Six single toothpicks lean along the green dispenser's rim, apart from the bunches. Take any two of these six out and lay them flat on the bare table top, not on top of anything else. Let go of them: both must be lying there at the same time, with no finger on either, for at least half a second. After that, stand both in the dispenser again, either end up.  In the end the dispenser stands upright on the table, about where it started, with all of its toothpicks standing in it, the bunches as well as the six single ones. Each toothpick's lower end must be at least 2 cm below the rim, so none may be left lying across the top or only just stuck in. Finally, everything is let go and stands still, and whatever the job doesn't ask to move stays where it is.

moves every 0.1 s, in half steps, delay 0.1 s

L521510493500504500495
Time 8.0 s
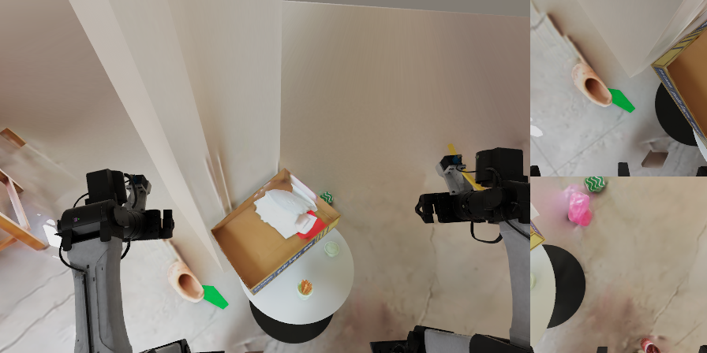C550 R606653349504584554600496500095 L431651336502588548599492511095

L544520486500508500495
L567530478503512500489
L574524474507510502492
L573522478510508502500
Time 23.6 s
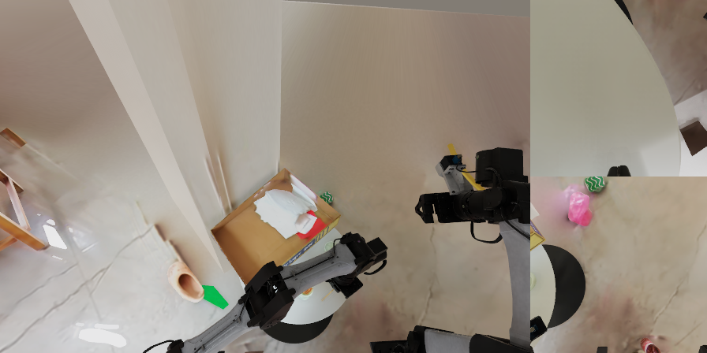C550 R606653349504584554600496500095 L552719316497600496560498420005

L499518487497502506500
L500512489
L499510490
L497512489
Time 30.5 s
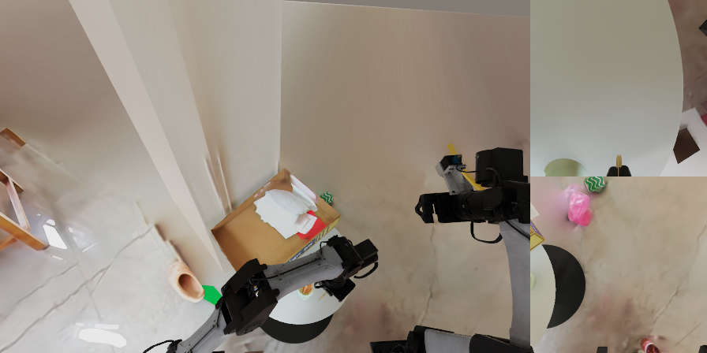C550 R606653349504584554600496500095 L546710313506600501569496428003

L438370493530468471500
L442388494533468471500
L467402503533472468500
L486420511532478470500
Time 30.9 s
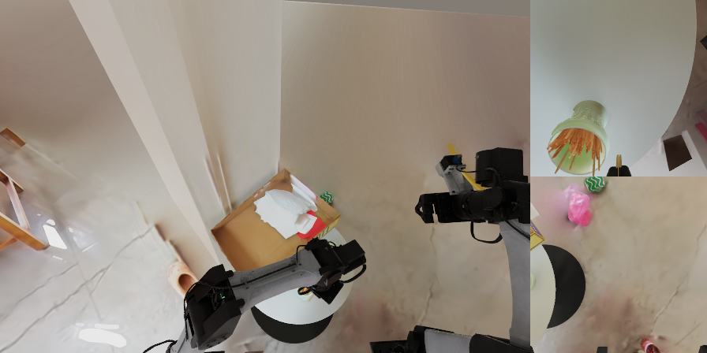C550 R606653349504584554600496500095 L535700310511599510578498437003

L488436511528480474500
L491438511523484478500
L494434511523488478500
L496432510523488478500
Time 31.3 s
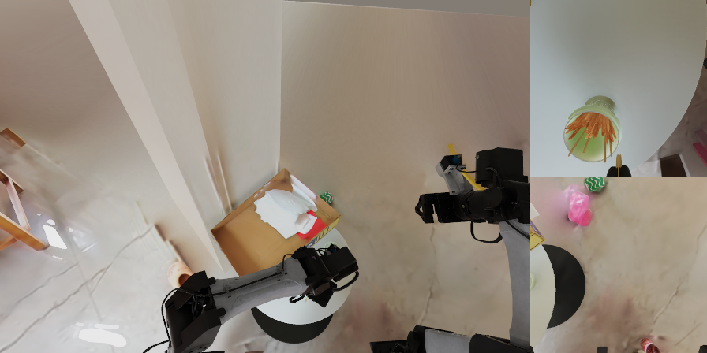C550 R606653349504584554600496500095 L533699310516597519583498444003

L490434507522488479500
L489434505522488479500
L491434508520490481500
L497436508517494483500
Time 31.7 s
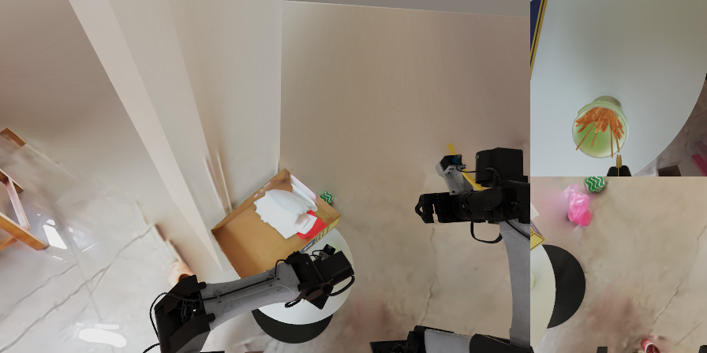C550 R606653349504584554600496500095 L531698310518595525585498447003

L503438509515496483500
L501440507513496485500
L500442506513498488500
L500440506513498488500
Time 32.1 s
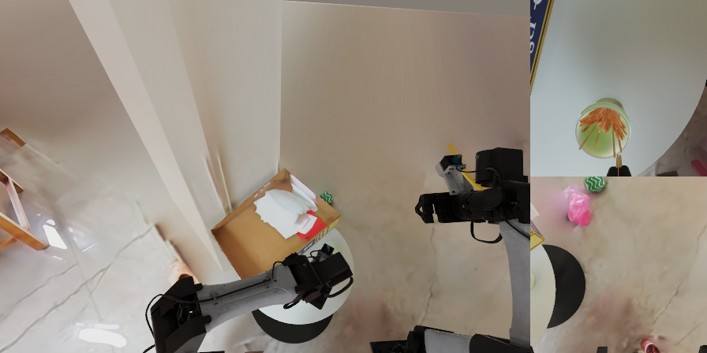C550 R606653349504584554600496500095 L530698310519594527586497448003

L501446504510498488500
L500460503507498490500
L500478503504498496500
L501492501
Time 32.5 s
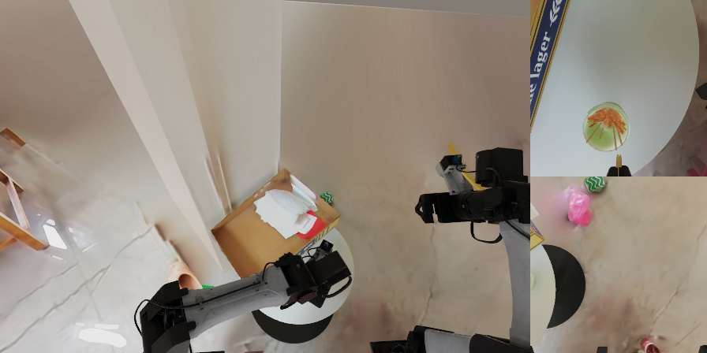C550 R606653349504584554600496500095 L530691311524592532586495449003

hold
hold
hold
hold
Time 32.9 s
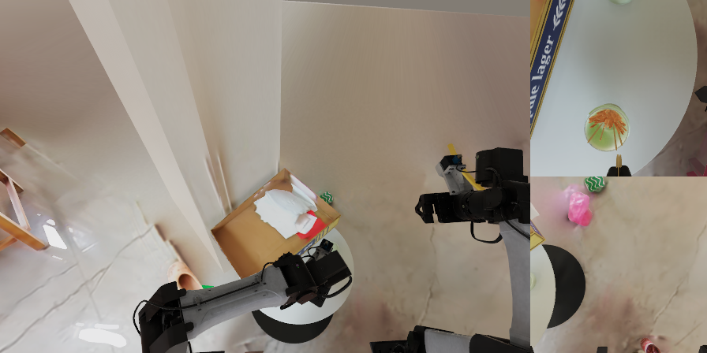C550 R606653349504584554600496500095 L531690311524591532586495449003

hold
L500504500
L500504500
L501504499
L503504500
L501504499
L500504500
L500506500
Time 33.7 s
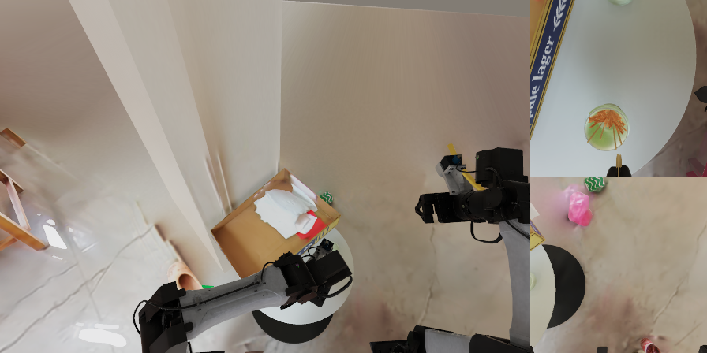C550 R606653349504584554600496500095 L531690311524591532586495449003

L500506500
L500504500
hold
hold
hold
